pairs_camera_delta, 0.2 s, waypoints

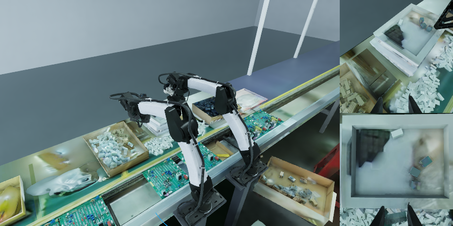R 14 -41 1249, -29 55 78, 77 -35 53, 28. L -141 25 1094, 12 14 98, 99 9 -14, 32. Camera 824, 0 -83 -56

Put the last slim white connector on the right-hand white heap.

R: position x=-2 y=-13 z=-4 rotation rx=+1.6 ry=-1.0 rz=+1.2 grip=-6 | L: grip=-1
